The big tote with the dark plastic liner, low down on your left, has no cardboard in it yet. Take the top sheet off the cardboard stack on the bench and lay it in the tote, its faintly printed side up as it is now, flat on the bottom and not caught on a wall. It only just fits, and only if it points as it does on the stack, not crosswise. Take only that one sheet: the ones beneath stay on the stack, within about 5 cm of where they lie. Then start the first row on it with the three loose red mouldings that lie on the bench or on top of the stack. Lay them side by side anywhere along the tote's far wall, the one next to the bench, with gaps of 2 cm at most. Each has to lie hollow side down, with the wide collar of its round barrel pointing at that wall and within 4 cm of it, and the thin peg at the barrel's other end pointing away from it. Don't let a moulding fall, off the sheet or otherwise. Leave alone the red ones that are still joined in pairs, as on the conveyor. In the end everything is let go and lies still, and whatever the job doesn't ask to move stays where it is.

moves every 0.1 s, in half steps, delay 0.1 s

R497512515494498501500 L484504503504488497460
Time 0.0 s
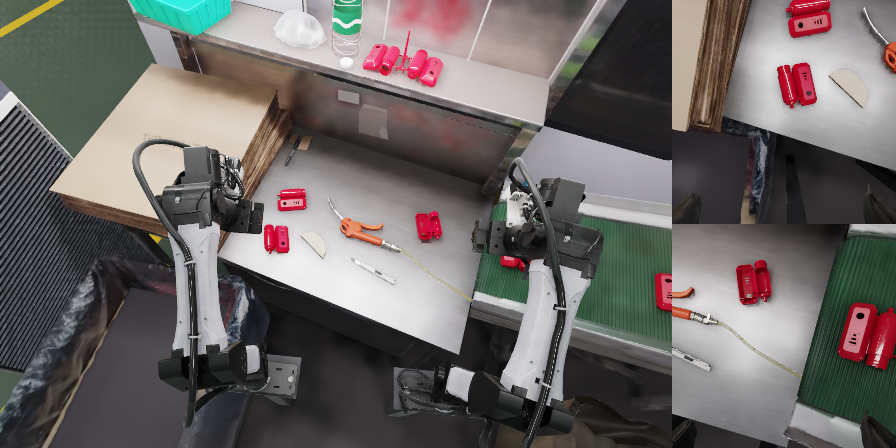C559 R588664340505586550599500490092 L450667352505589544600499491092

R494526532491494504500 L469508506506476497460
R490548557483492505500 L440516507511456492474
R484558576479490506500 L420518505516442489491
R480570597478488504500 L401522503522430486500
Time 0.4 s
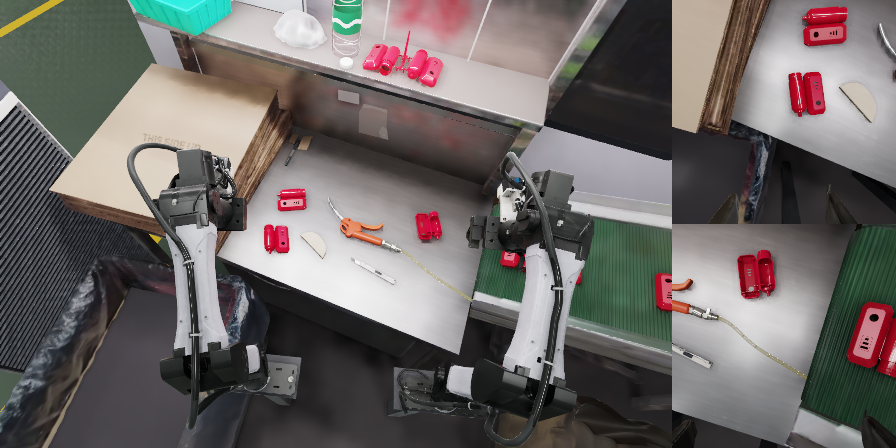C559 R586672347500592540600503494092 L442670355499587550600496508044

R480572610482490503500 L394526500523424483500
R479576614484492501500 L388530499525420481500
R481576614487494498500 L386530499529420480500
R481578614491496498500 L382532498532420478500
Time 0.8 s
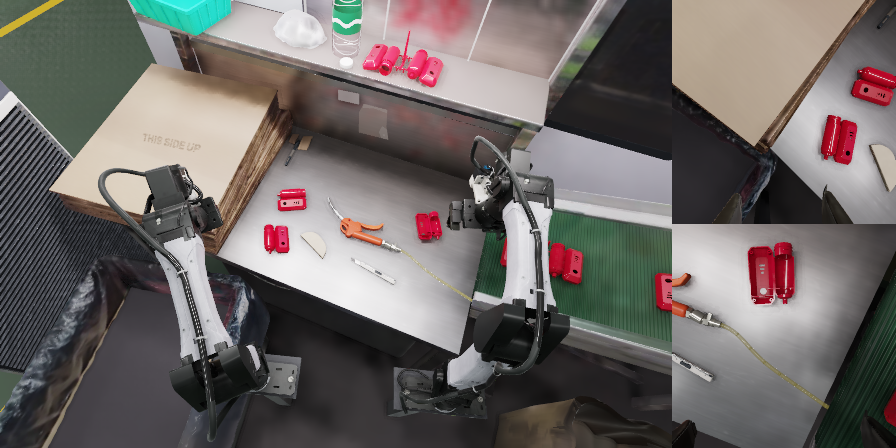C559 R582688365494596527600505501092 L423674358483578560588485545044

R481580612493496495500 L381534494534420477500
R480584610495498495500 L379534495540422476500
R480588610497498493500 L378534493542424476500
R484592599497500493500 L376538491546428473500
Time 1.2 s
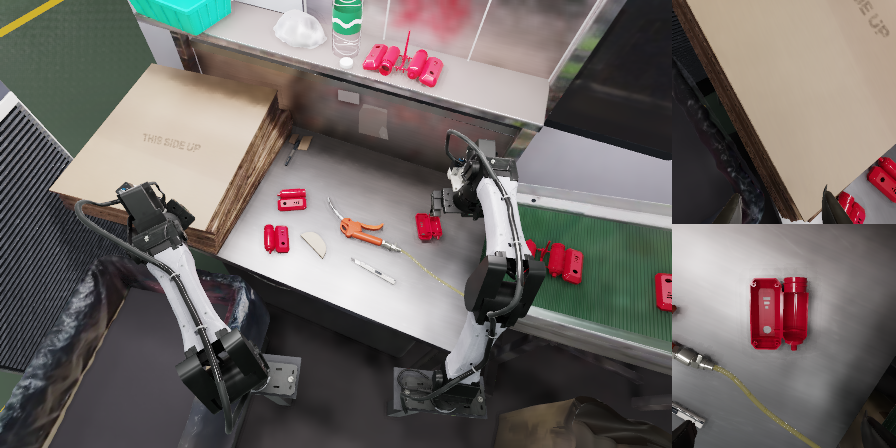C559 R579705383495598521600505505092 L401679360463565566562464570044

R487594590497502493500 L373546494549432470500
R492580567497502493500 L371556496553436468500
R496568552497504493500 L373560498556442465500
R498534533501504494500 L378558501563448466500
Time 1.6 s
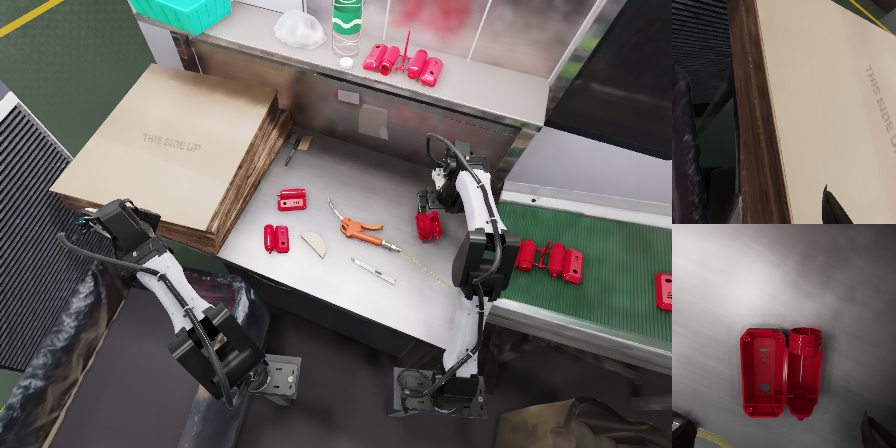C559 R577722393497599515600503506092 L377683361444548568532437571044

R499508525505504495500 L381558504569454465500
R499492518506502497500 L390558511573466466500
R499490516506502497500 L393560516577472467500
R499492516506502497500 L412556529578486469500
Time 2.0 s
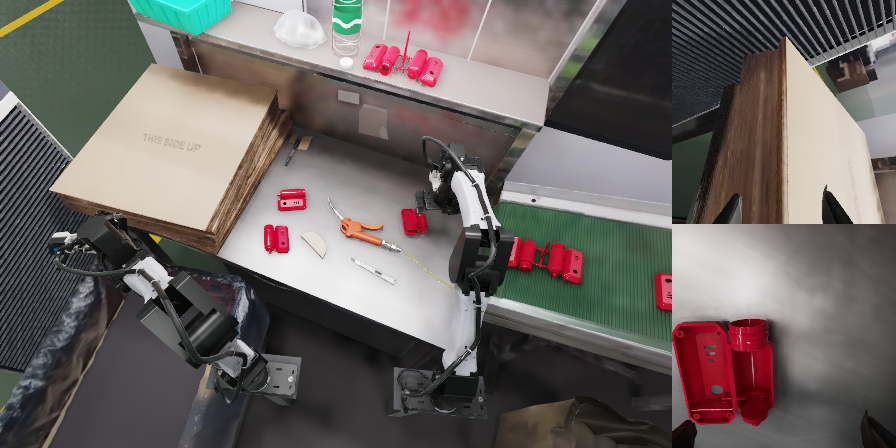C559 R577724395498599516600502505092 L355688364431523569514411544044

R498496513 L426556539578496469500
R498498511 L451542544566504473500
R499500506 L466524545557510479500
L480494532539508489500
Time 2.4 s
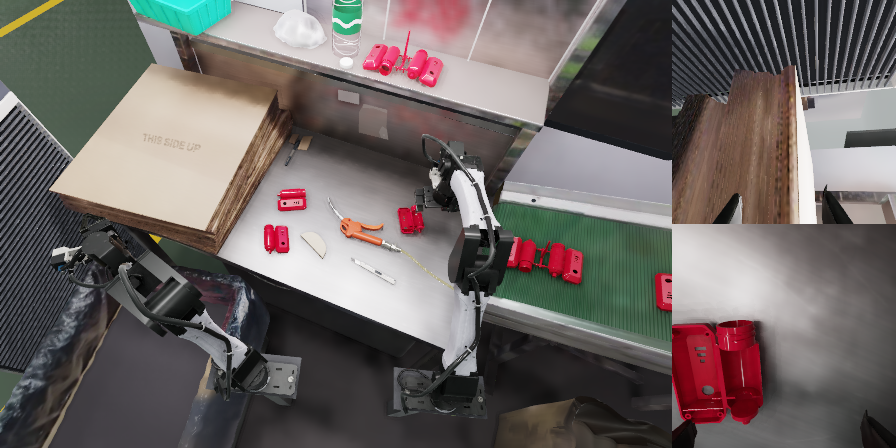C559 R576723396499599517600500504092 L345697370431505572503401510044

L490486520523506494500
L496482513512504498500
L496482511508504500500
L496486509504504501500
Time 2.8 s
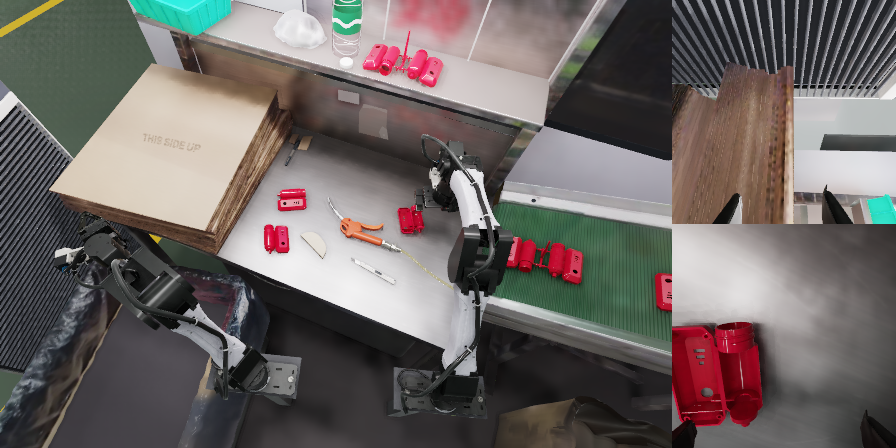C559 R577723396499599517600500504092 L344697371431502573499400501044

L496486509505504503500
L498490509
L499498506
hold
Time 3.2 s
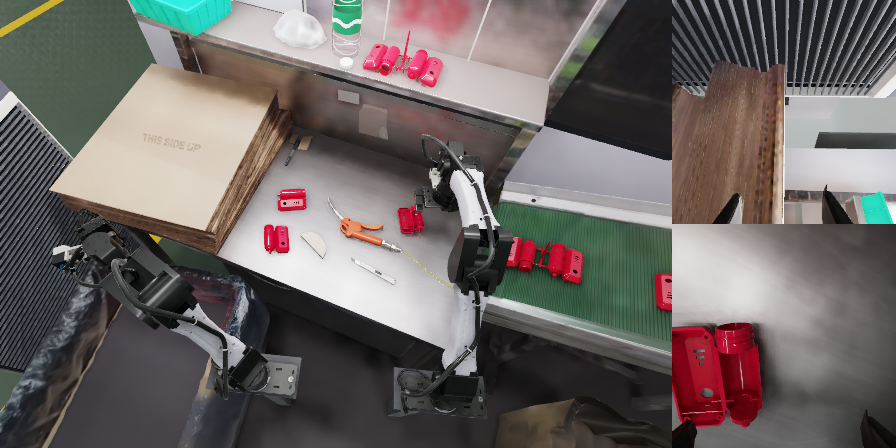C559 R577723396499599517600500504092 L344695372432500574500400500044

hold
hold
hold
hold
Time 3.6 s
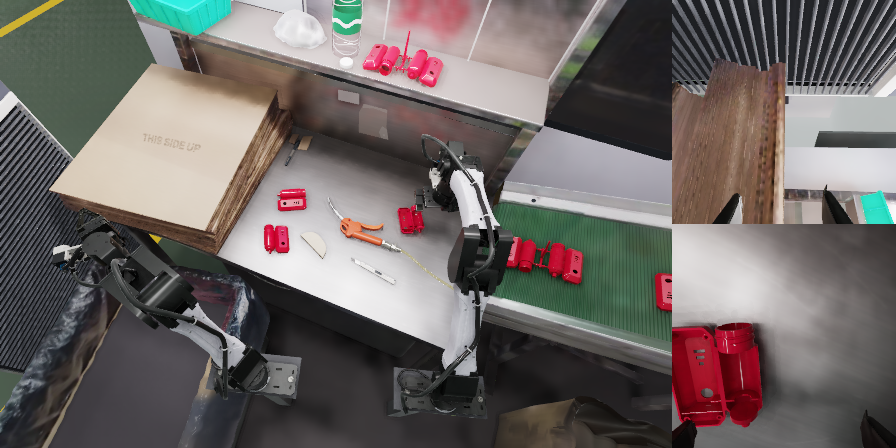C559 R577723396499599517600500504092 L344695372433499574500400499044

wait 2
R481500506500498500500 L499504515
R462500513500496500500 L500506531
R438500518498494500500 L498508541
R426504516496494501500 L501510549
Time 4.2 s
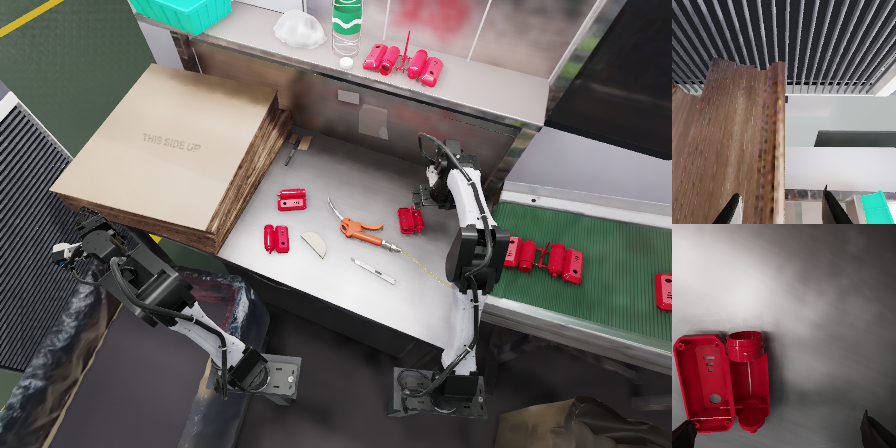C559 R572723399499598518600500507092 L344695376434498575501400499044

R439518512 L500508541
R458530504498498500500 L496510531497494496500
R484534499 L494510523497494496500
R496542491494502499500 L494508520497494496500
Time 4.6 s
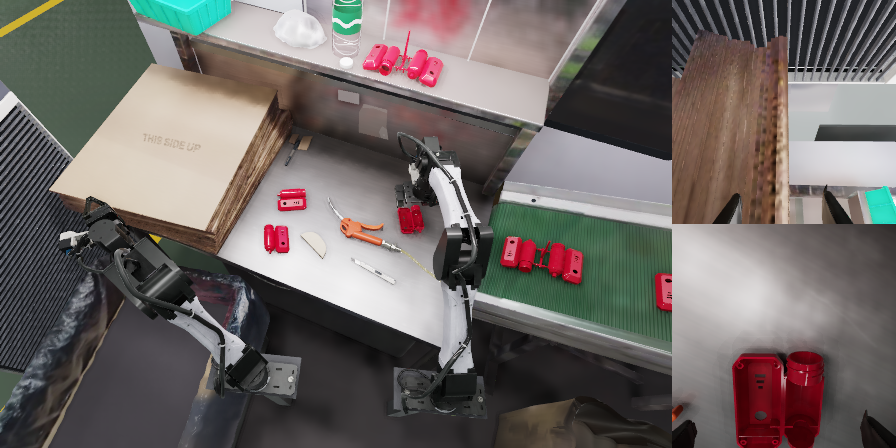C559 R562725402497598520599501510092 L344696383435498576501400499044

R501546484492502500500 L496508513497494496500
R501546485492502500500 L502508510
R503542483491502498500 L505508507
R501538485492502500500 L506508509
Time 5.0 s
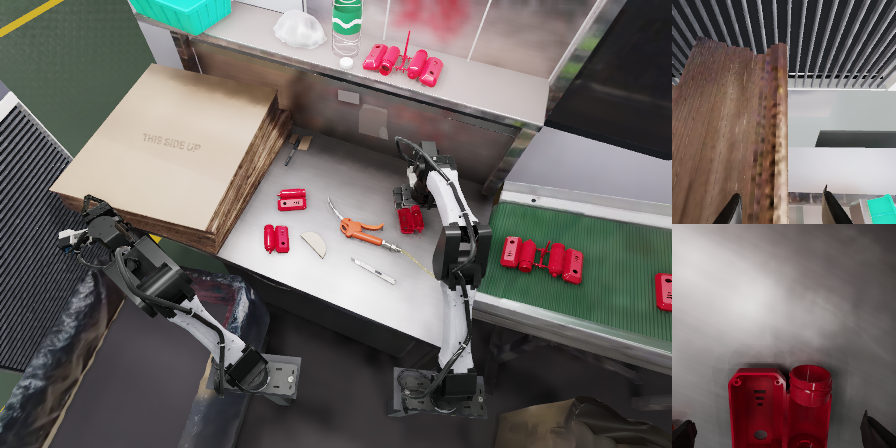C559 R562729403497598520600501509092 L342696383433499574501400499044

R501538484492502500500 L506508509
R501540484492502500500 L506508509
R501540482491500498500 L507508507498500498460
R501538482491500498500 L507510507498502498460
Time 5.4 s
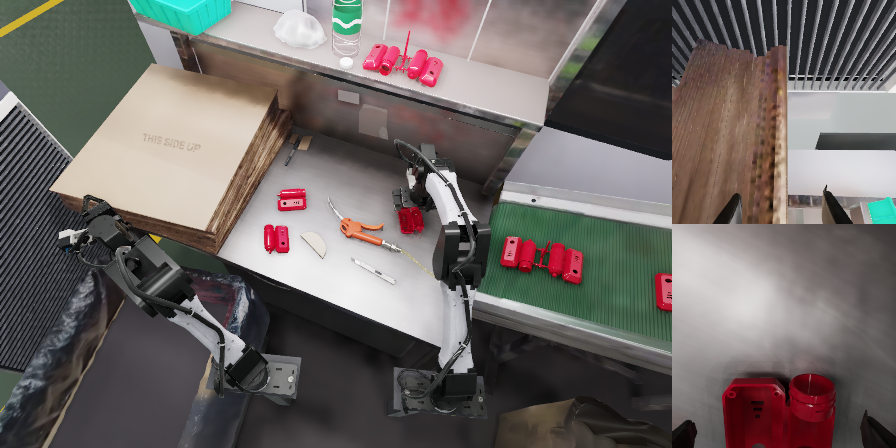C559 R563732403498598521600501509092 L342697383431501573499400501019

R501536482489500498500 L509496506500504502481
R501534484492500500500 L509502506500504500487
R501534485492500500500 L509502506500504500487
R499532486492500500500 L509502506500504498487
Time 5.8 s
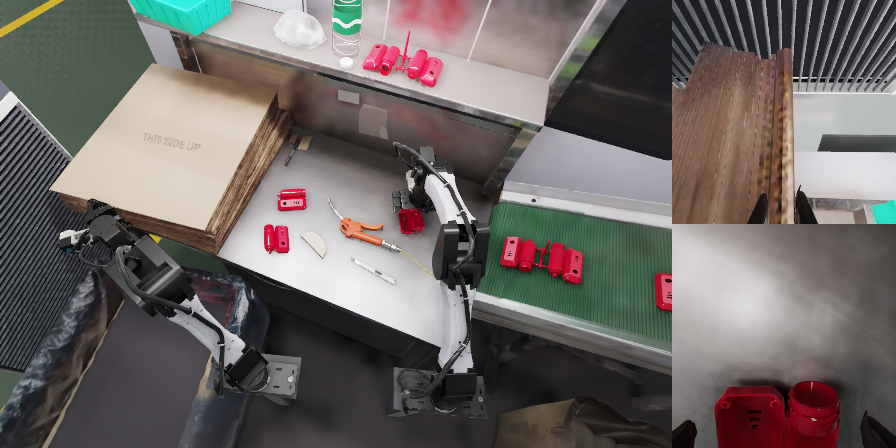C559 R563735403498598520600500509092 L342697383431500573500400500014

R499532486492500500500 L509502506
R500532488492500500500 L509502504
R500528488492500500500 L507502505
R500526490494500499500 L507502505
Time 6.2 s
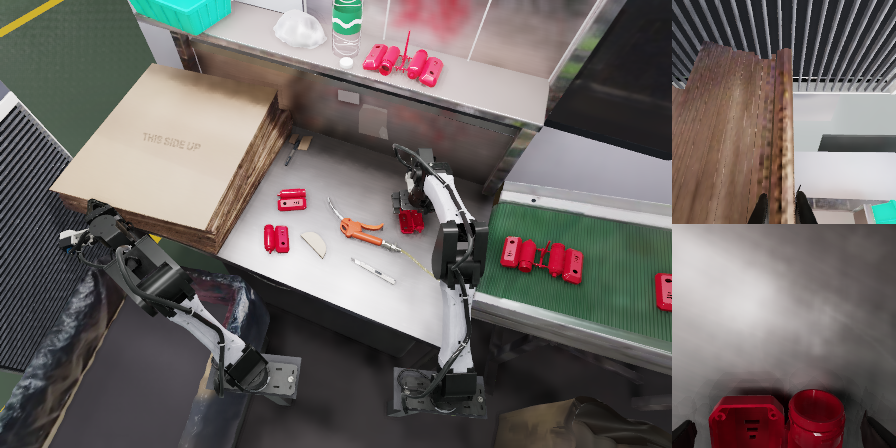C559 R563737403498598519600500509092 L342697383431500573500400500014

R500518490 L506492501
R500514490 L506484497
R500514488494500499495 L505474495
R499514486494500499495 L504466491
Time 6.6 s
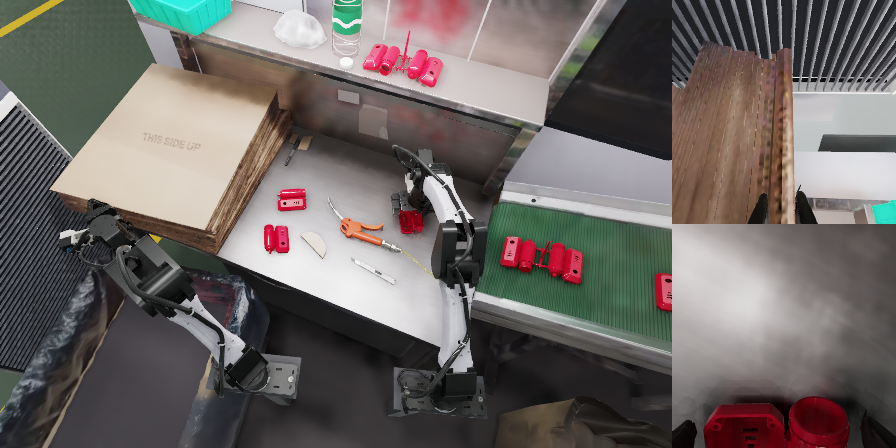C559 R563738403498598519600500509090 L342696383431501573500400501014

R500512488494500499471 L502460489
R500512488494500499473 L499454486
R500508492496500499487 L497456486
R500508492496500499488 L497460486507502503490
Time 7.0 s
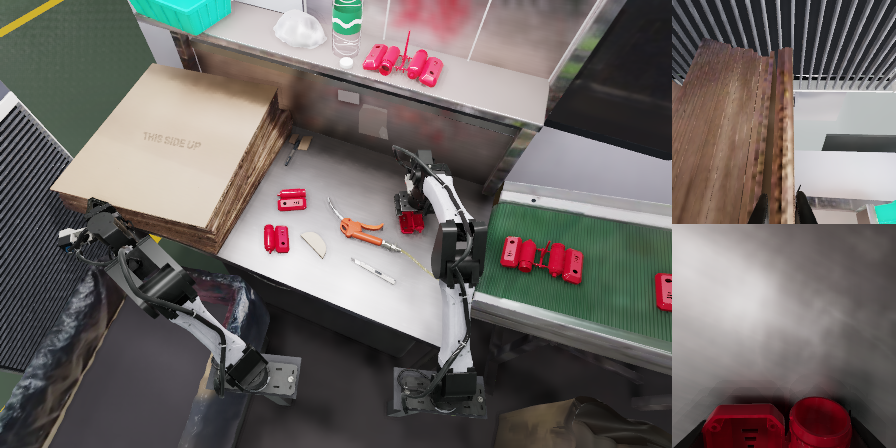C559 R563738403498598518600500509073 L343695383432503573499400503014

R500508492496500501488 L495462487507502503490
R501508494498500500488 L495462487507502503490
R501508494 L495462487507502503490
R500508492 L495462487507502503490
R500492490 L495464487507502503490
R500478490 L496468489507502503490
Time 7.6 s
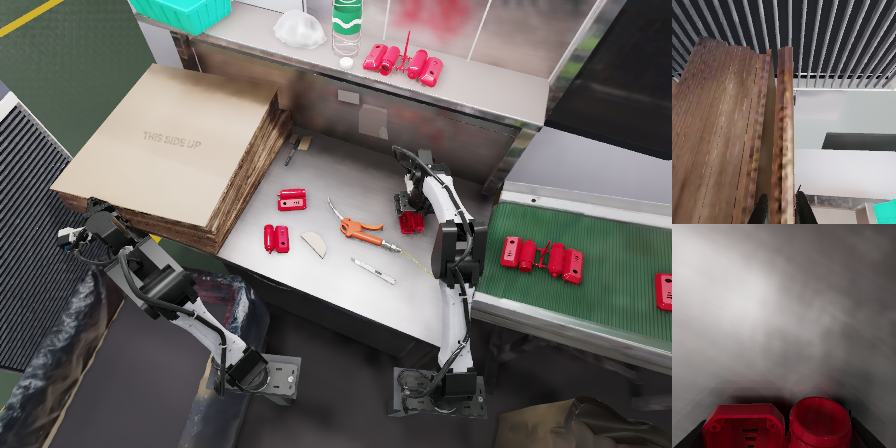C559 R563738403498598519600500509073 L343694383433503574499400503014

R501460494 L496476491
R500442498 L495484493
R498426513508500500490 L493490493
R499414527516500501490 L493492493
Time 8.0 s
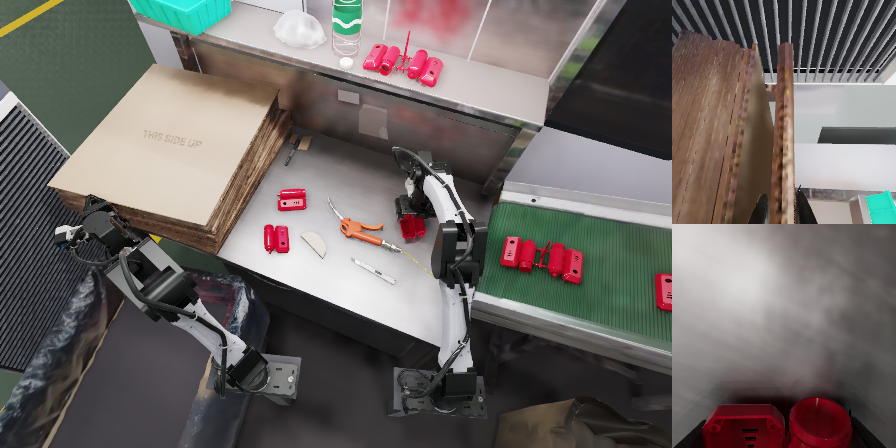C559 R563736397499600509600501509073 L344692383434501575500400502014

R498428533518500501490 L495492495
R499444529516500501490 L495492495
R499454527515500501490 L495494495
R499460525515500501490 L495494495
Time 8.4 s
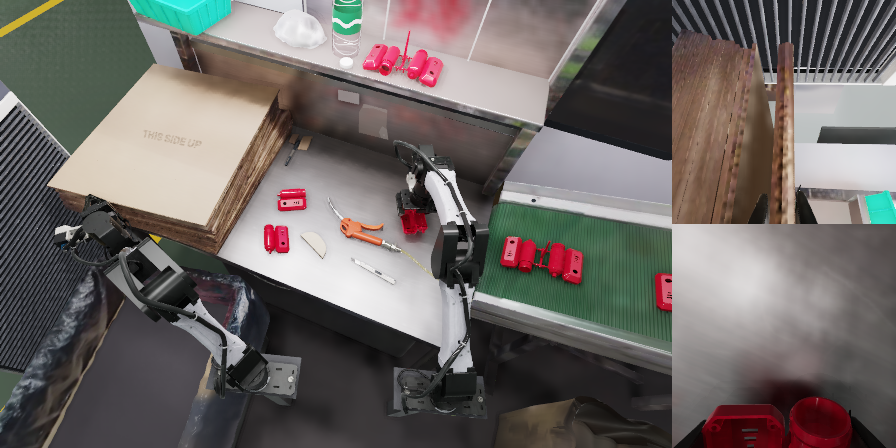C559 R563732398499599511600500509073 L344691383434501576500400501014

R499462525515500501490 L495494495
R499464525515500501490 L495494495
R498466523513500502490 L495496495
R499472516511500502490 L495496495
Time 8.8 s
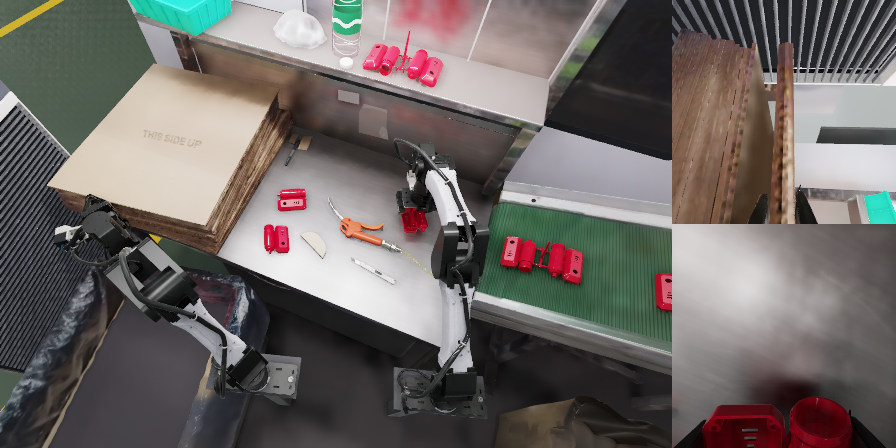C559 R563729400499599514600500509073 L344691383434501576499400501014

R500482510506500501490 L495496495
R500488502 L495496495
R500488502 L495496495
R500490502 L495496495
R500490502 L495498497
R500492500 L495498497
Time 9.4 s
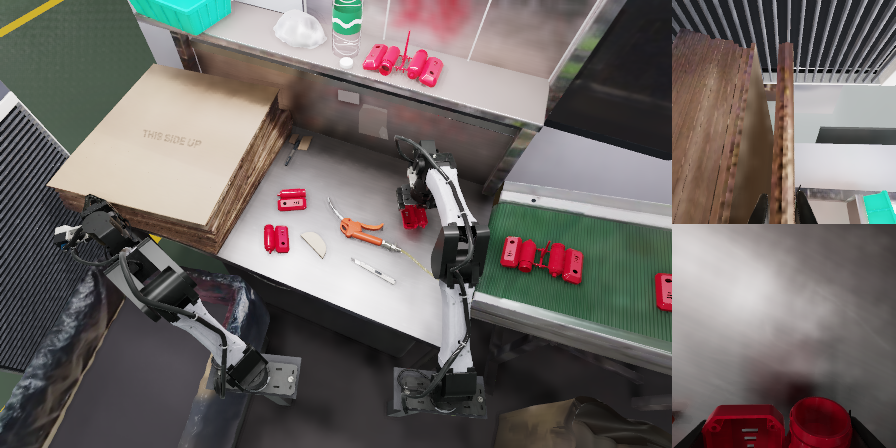C559 R563728401498599516600500509073 L344691383434501576499400501014

R500494500 L495498497
R500494498 L495498497
R500494500 L495498497
R500494500 L495498497
R500494500 L497498496
R500494500 L498498498
R500494500
R500494500
R500494500
R500494500
R500494500 L498508498
R500496500 L498516498
L498526498
L498538498
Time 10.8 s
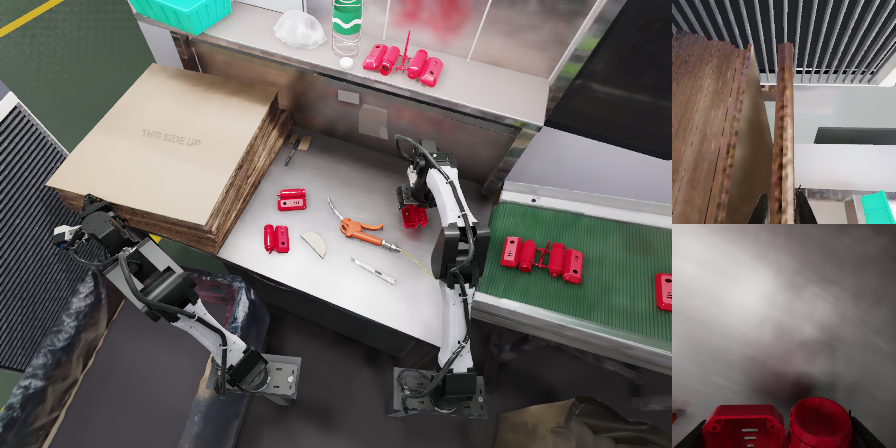C559 R563727401498599516600500509073 L343690383434499575500400499014

L498546500
L498556502495498497490
L499560504493498495519
L499560504493498493519
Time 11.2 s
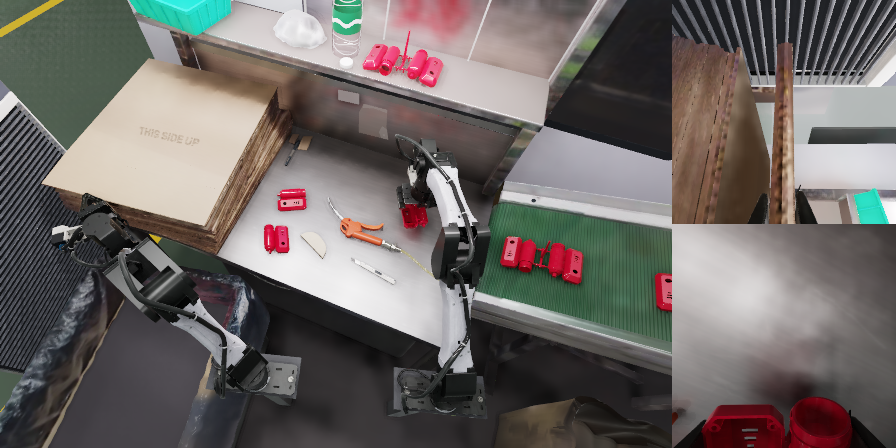C559 R563727401498599517600500509073 L343689382434496575502400496018

L501560506489500496514
L503564507485502499500
L503564507482502501500
L503566507482502501500
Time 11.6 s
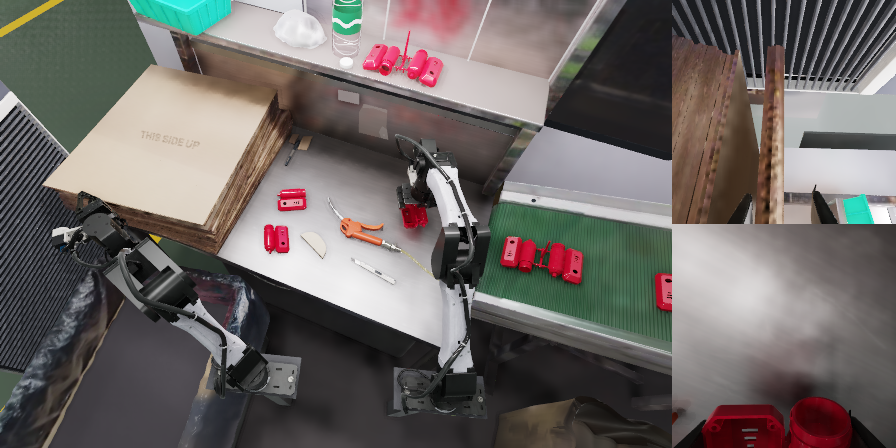C559 R563727401498599517600500509073 L343688382433495574499400492032

L503562507482502501500
L505548507484502501500
L505522507489502504500
L507510507493504503500
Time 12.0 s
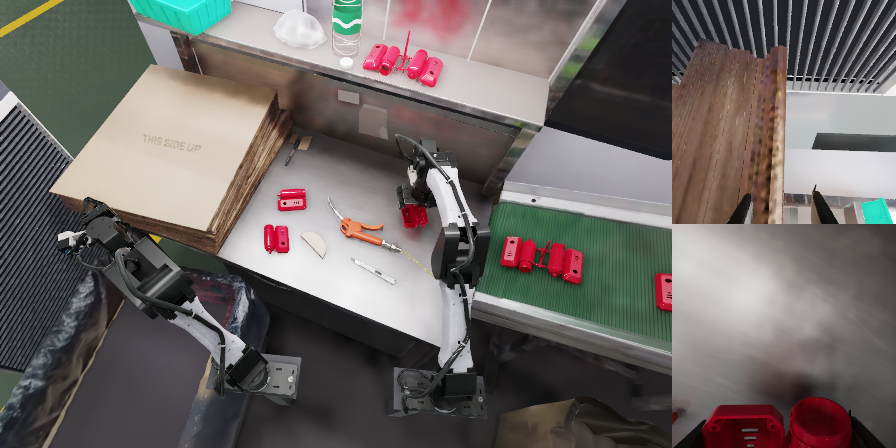C559 R563727401498599517600500509073 L342695382432499574499400498032

L507510505
L505510505
L505510505
L505508503
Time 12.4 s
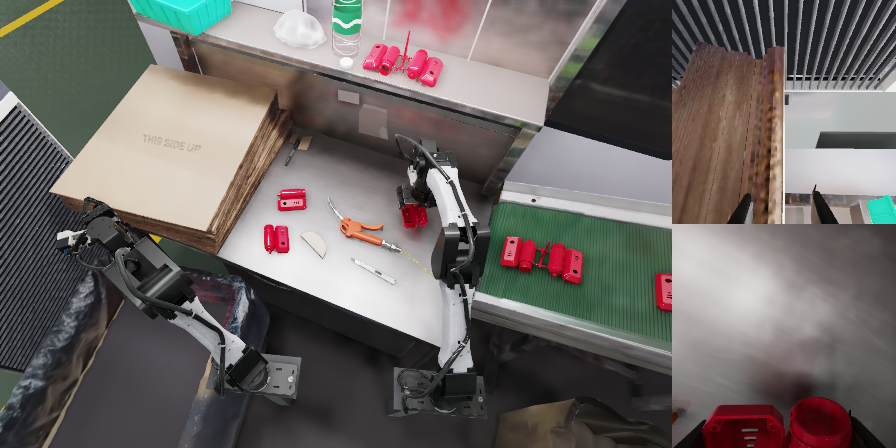C559 R563727401498599517600500509073 L342695382432499574501400500032

L503508504
L502508502
L502508502
L503508504
L502508502
L502506502
L500506500
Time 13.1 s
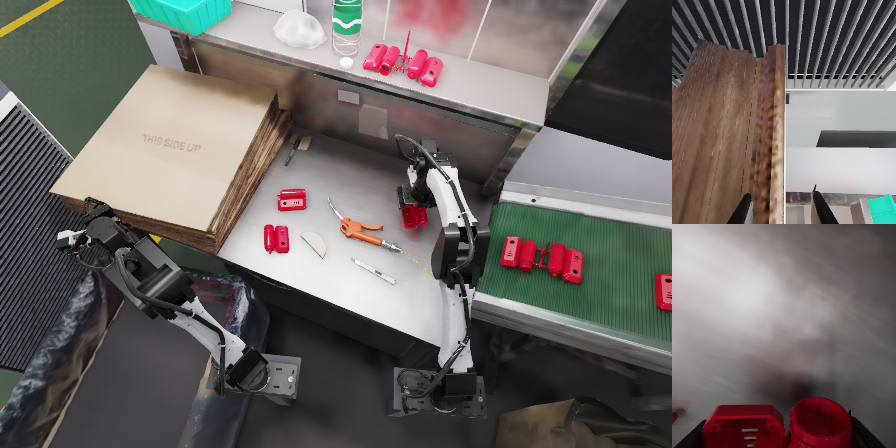C559 R563727401498599516600500509073 L343695382433500574501400500032

L500504500
L500504500
hold
L500508500498498500500
L500512500
L498514500494498501500
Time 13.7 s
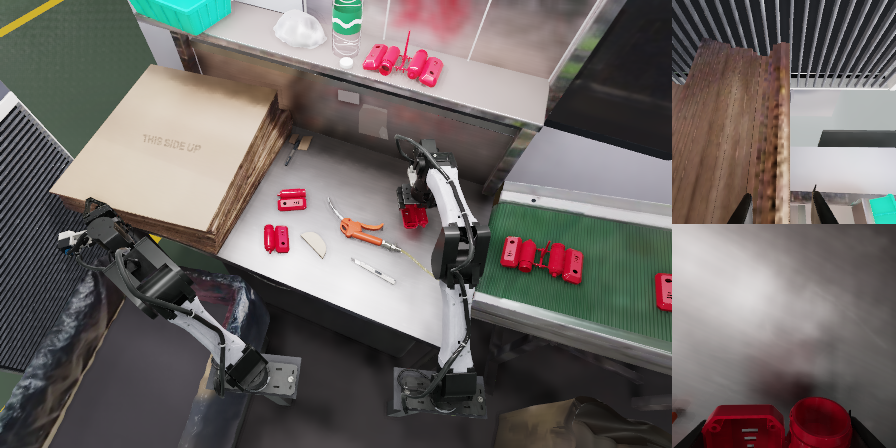C559 R563727401498599516600500509073 L343697382433501574500400501032

L498512498493498503500
L498506498493498505500
L498506498493498505500
L498508498494498503500
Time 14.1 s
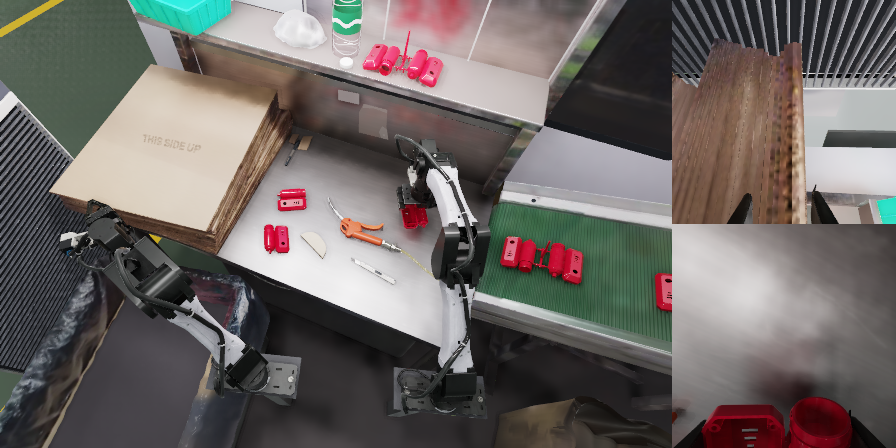C559 R563727401498599516600500509073 L343699382433502574500400503032

L498508498
L498508498
L498510498
L498510498
L498510498
L497510493
L494510489
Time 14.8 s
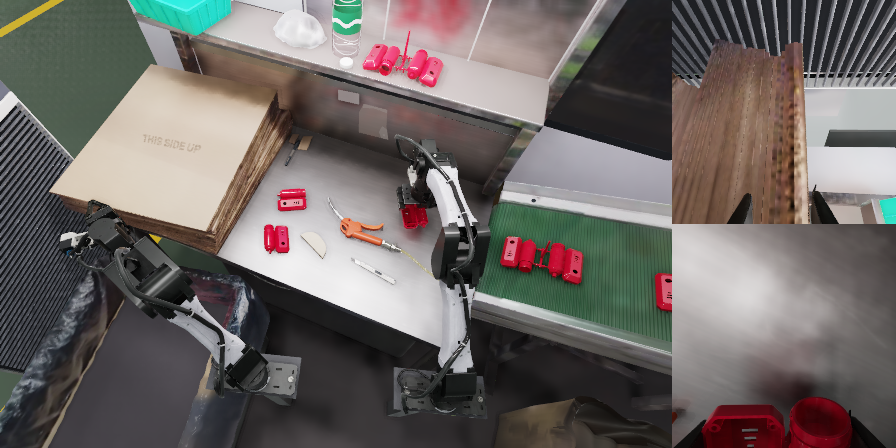C559 R563727401498599516600500509073 L343699382433502574501400504032

L493510485
L493510485
L492510479
L489510476
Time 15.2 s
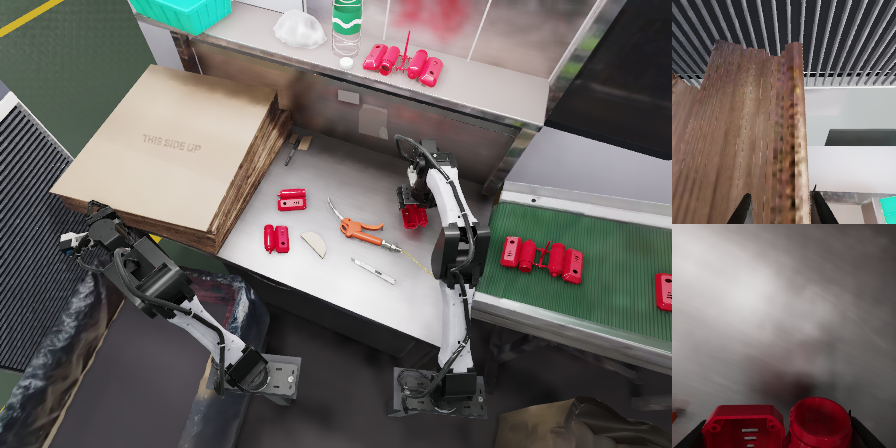C559 R563727401498599516600500509073 L343699382434502575501400504032

L487508474
L486508470
L483508467
L483508465496494501500
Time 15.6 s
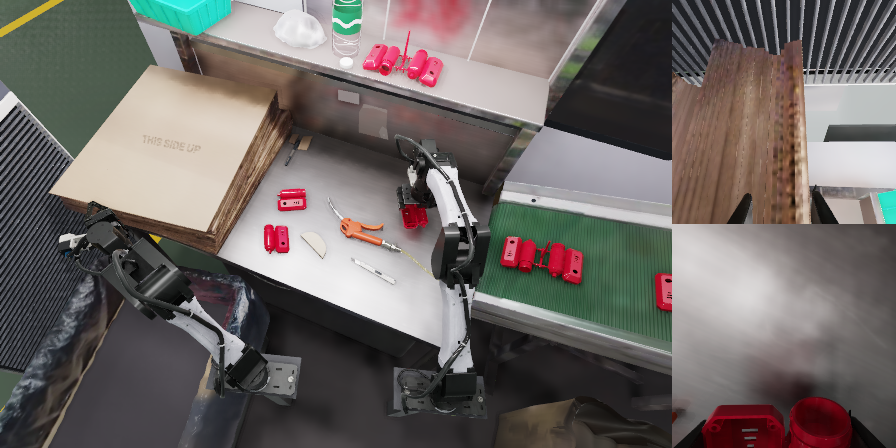C559 R563727401498599516600500509073 L343699381436501577502400503032

L481508465496494501500
L481508463496492499500
L481508467496492499500
L484508468496490499500
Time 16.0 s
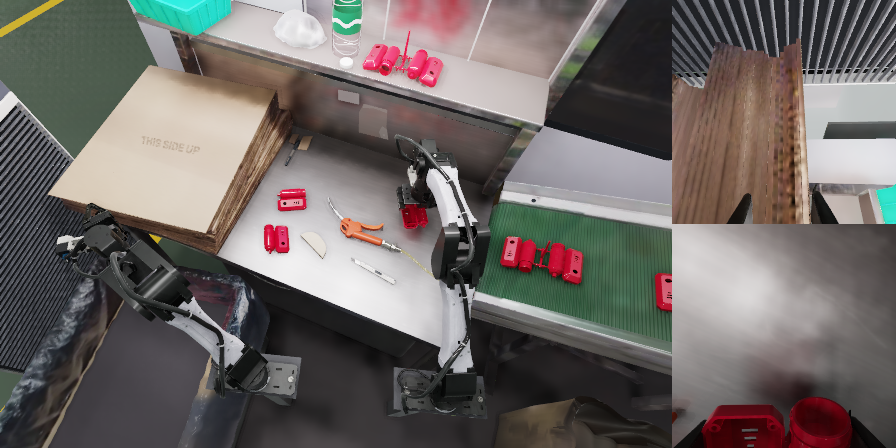C559 R563727401498599516600500509073 L343699380437501578502400503032

L484508468496490499500
L484508470496490499500
L484508470496490499500
L484508470496490499500
L485508474498490498500
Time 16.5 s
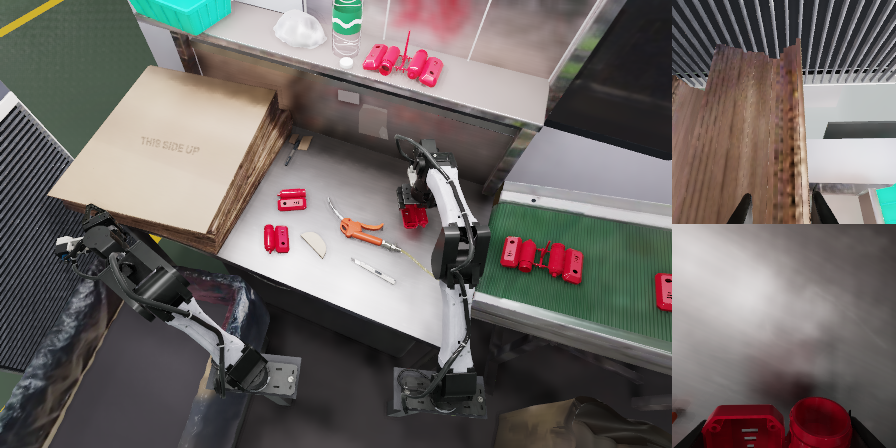C559 R563727401498599516600500509073 L342699378436501577502400504032

L486506480498492498500
L490506488498494498500
L492506491498494498500
L495504493
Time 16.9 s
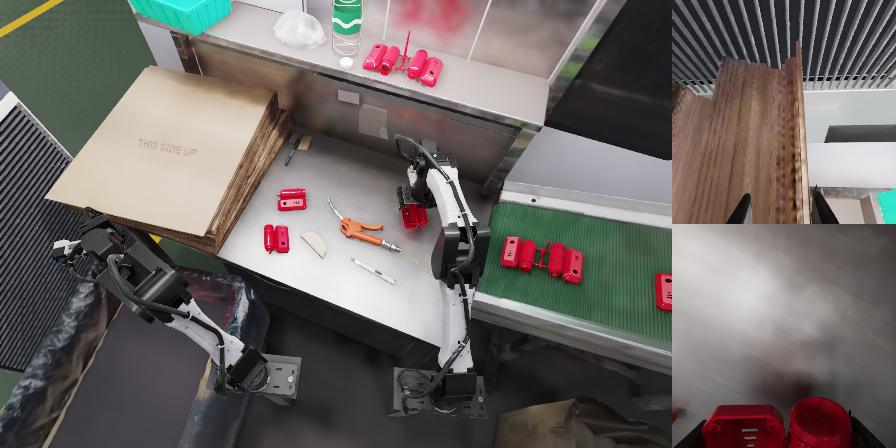C559 R563727401498599516600500509073 L341699377435502576503400504033

L495502495
L495502497
L495502497
L498502498
